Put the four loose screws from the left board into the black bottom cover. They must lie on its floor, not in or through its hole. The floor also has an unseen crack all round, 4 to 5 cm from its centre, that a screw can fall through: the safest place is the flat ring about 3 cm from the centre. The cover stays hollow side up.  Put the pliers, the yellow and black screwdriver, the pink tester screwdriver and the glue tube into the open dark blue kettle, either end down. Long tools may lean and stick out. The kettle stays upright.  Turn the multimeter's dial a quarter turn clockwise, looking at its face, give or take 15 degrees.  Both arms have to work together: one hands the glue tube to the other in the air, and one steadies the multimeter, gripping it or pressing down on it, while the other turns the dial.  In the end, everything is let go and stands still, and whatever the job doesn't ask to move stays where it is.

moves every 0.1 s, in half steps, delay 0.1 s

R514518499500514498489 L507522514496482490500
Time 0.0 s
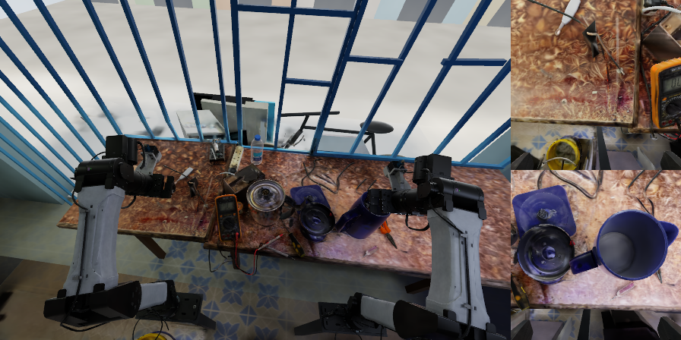C549 R603642336505588546600499491095 L426637350504588547599501490095

R530536501502528498489 L511544527493462478500
R540566490498546500473 L522580537482436465481
R543576482500558502478 L528602543476418455481
R547584476502566504468 L532612543474402451470
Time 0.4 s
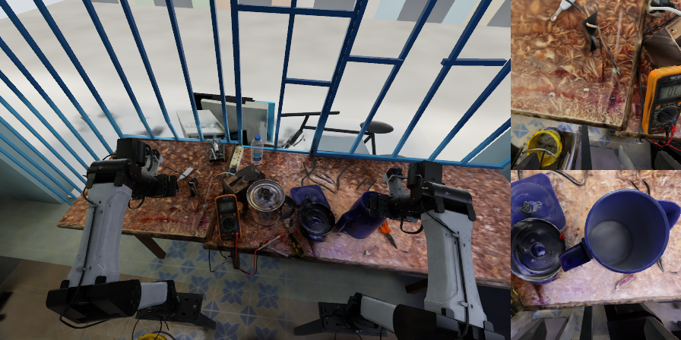C549 R607653333511592539597499476064 L428649353507592539598488512076

R549588474506572504478 L534614540476392453479
R551586476510574502469 L536612536476384457470
R551586476512576499480 L536612536478382461480
R549584478514574497486 L536614532478378465475
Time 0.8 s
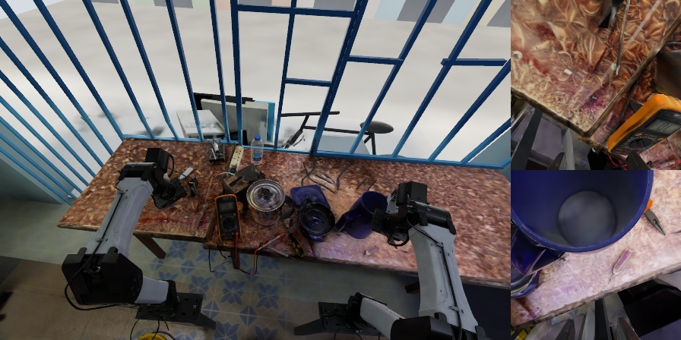C549 R612671325519594529584500445024 L432669356510596526575475561037

R547588476516574495495 L535616528478376469484
R539590482516566493500 L535612520479378473492
R533592486514560493500 L533610516479380477500
R526586501514550491500 L526600501477388483500
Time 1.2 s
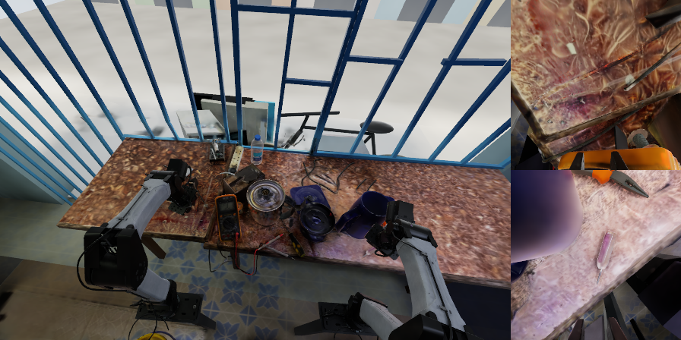C549 R615691317528594520560499420019 L437692355511598517520481596021

R521580511514540491500 L523594489475396487500
R511576512506530494500 L513560487482426493500
R500572510500520496500 L506532492488454497500
R500544510502514496500 L500512496494474500500
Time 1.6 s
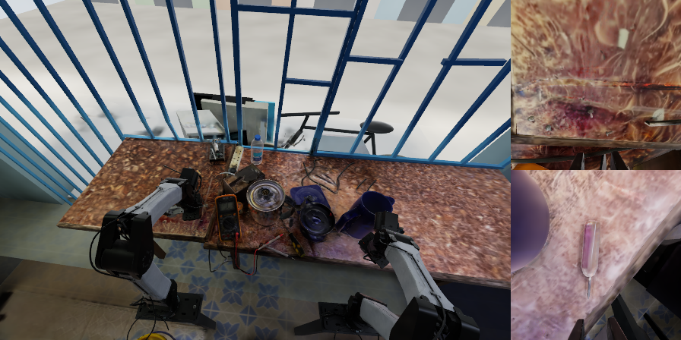C549 R615704316531594515550497413019 L439701353511599513487488598021

R506518510506510494500 L498508492494486502500
R510500510508508494500 L498508490494492502500
R508496508506506494500 L497508488494496504500
R506498502502504496500 L497508488494498504500
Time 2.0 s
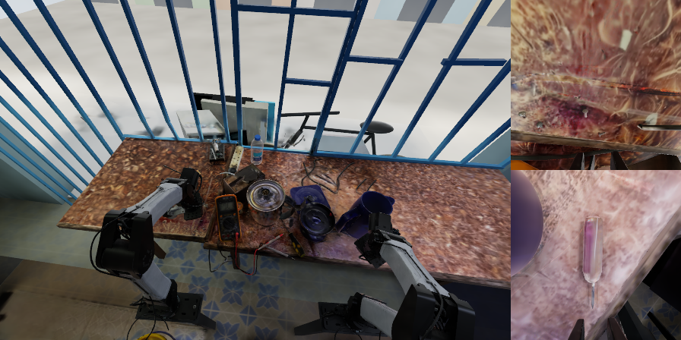C549 R615706317532594515547499412019 L439701354510598515482487597021

R504500500 L497508488494500502500
R504500498 L497506488494500502500
L497504488
L500502492
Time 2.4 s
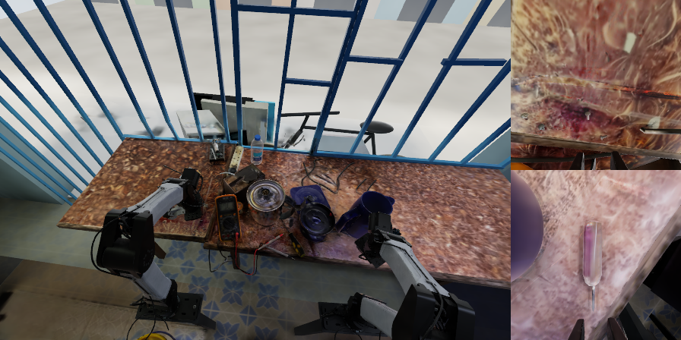C549 R616706317533593515546498411019 L439701353509599513481489598021

L500502494
hold
hold
hold
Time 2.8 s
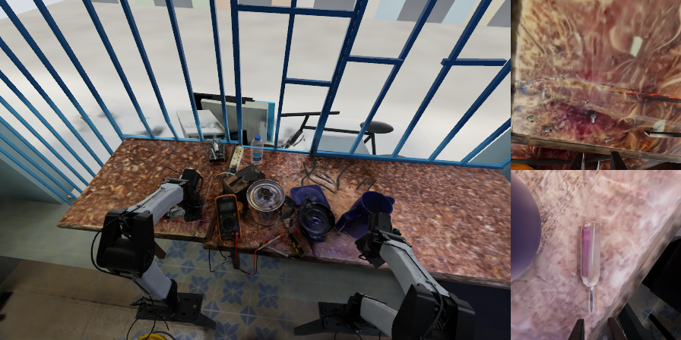C549 R616706317533593515546498411019 L439702352508599512481490598021

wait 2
R503510512506500498500 L502508502498500500500
R507518524510500498500 L502516504494500500500
R507532524508502498500 L504528506490500500500
R507540520 L504534508490500500500
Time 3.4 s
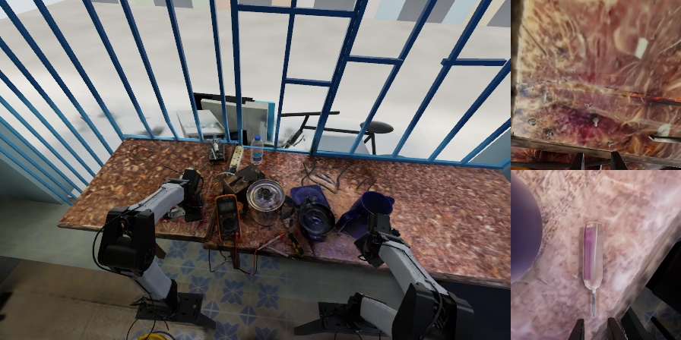C549 R616710318534593517546499411019 L439706351508599506482495598021

R505542514502502500500 L505520512
R504540510 L505502518
R504534506500502500500 L505490522506500498500
R502530500498502500500 L505488522506500498500
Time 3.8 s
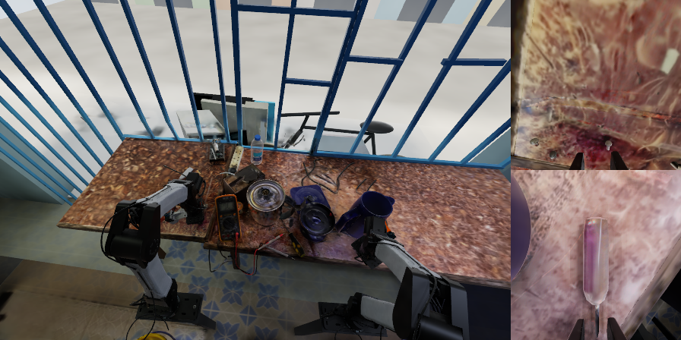C549 R616716318534593515546498411019 L439708350507600503482498598021

R502518502 L503496520
R502510502 L503504516500500500500
R500508500 L503514514498500500500
R500508496 L503518512496500500500
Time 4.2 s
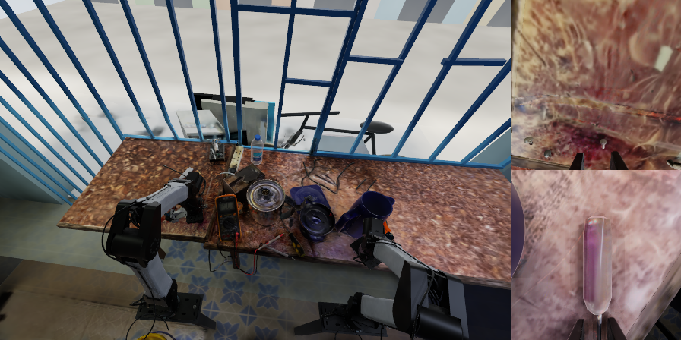C549 R617717319534593516545499411019 L439710351507600501482500598021

R498508496 L502516510496500500500
R498508496 L503514512498500500500
R498508494 L503506514
R498508494 L503504512
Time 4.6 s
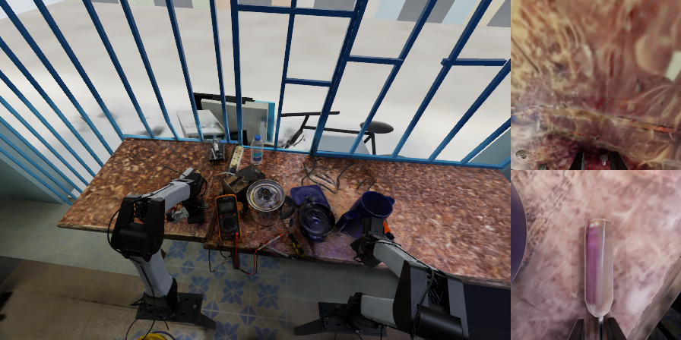C549 R617717319535592516545499411019 L439712351507600499482502598021

R498508492 L502504508
R496508492 L502504508
R496508492 L502504508
R496508492 L502504508
R496508490 L502504508
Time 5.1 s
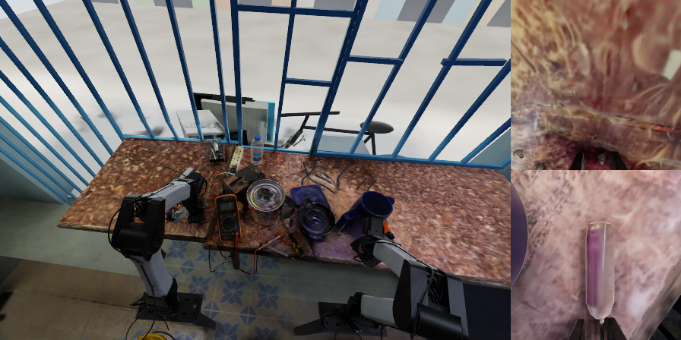C549 R617717319535592516545499410019 L439712352507600499482502598021

R496508490 L500504506
R496508490 L500504504
R494508490 L500504504
R494506490 L500504502
R496508490 L500504502
R496508490 L500504500
R496506490 L500504502
R494508490 L500504502
R494508490 L500504500
R494508490 L500504500
R496506490
R496508490
R496508490496500504489 L500504500500500500486
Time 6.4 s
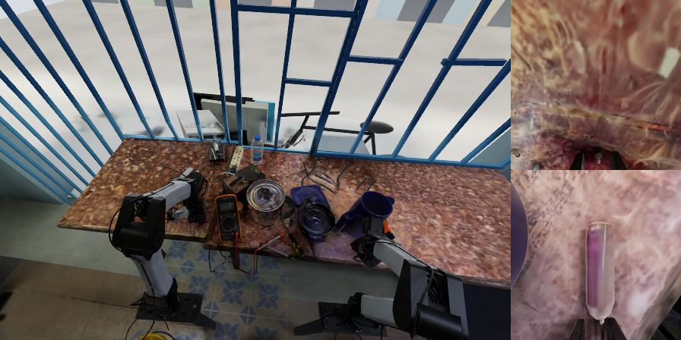C549 R617717320535592517545499410016 L439712352507600499482502598017

R494508490496498504489 L500504500500500500486
R493508488494498502500 L500504500500500500494
R493506486494498502500 L500504500
R495506484494500502500 L498504500
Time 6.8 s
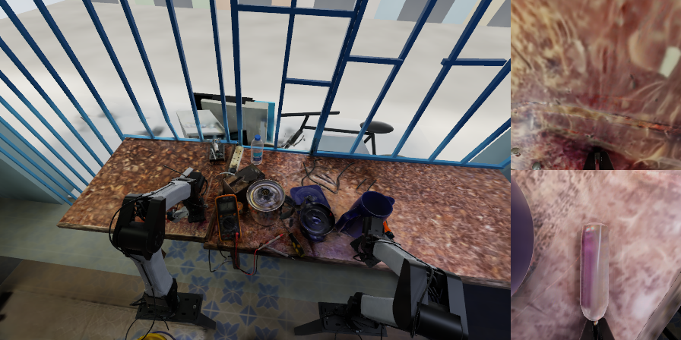C549 R617717321535592518545500411006 L439712352507600499482502598005

R497506486 L500504500
R495506486494500502495 L500504500500500500494
R495506486494498502495 L498504500500500500494
R495506486494498502500 L498504500
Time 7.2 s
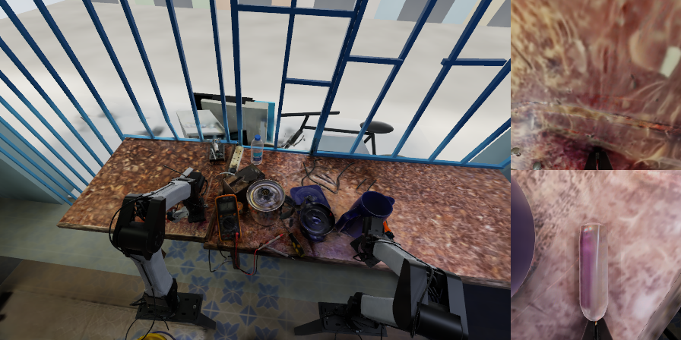C549 R617717321535592518545501411003 L439712352507600499482502598004

R495506486494500502500 L498504500
R495506486494500502500
R493506482492500502498 L498504500
R493508478490500502498 L498504500
R493504474488500505498 L498498502
R492498468486500505498 L500492500504500498497
R490488466484500505498 L500482502508500498497
R488476465484500505498 L498472502510500498497
R493454488494500502498 L498458502516500497497
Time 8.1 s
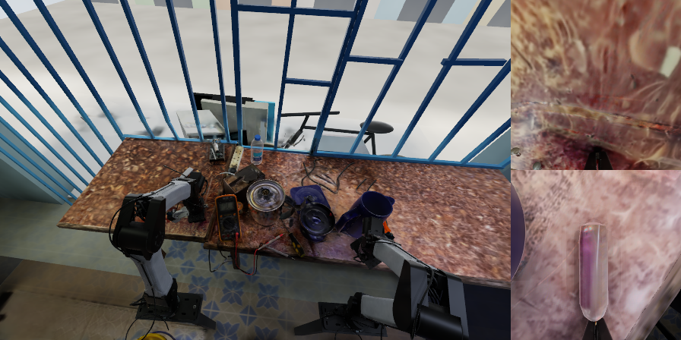C549 R616717317534593513545496411003 L439712352507600500482502598004

R501432514506498500498 L500442502522500497497
R508436532514500497498 L498442498518500497497
R512444543520500495498 L498452498512500497497
R514456543522500495498 L498468494506500498497
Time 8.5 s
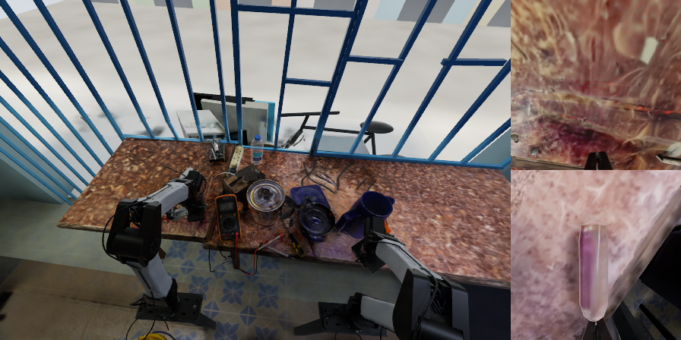C549 R615714312531595506545491411003 L440707354508599508482494598004

R514462543522500495498 L498476492
R514460547524500493498 L498476492
R516460549524500493498 L498476492
R516464545522500493498 L498478492
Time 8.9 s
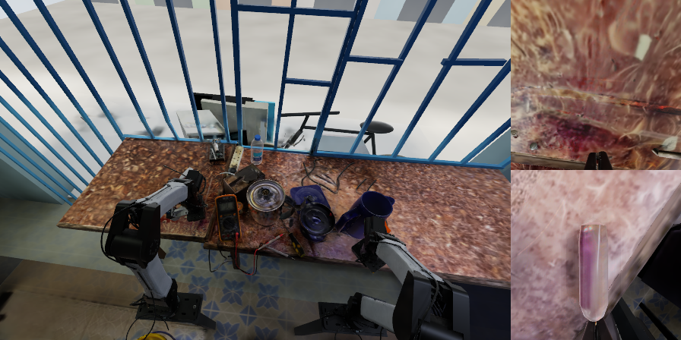C549 R615712314531595509545493411003 L440706354508599509482493598004

R512474535516500493498 L498484490
R507488520508500496498 L500494490
R504496510 L502500492
R504498506 L502504494
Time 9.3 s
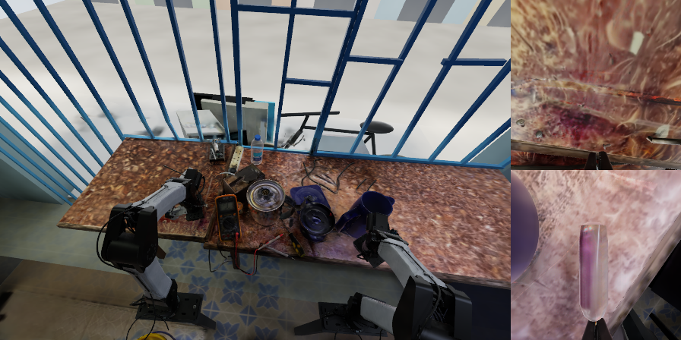C549 R616709318533593515545498411003 L439704353508599510482492598004

R502500502
R502500500
hold
R502502498
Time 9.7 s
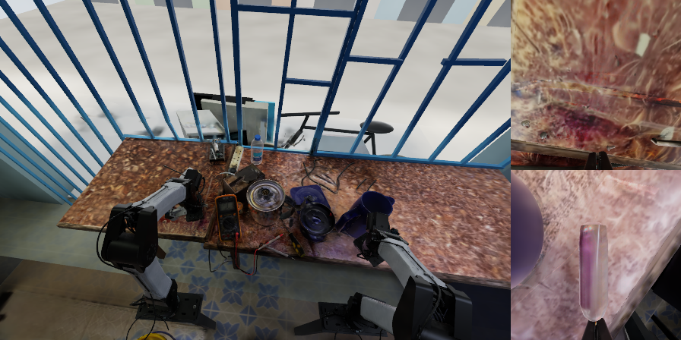C549 R616709319534593515545498411003 L440704353508599509482493598004

hold
hold
hold
hold
hold
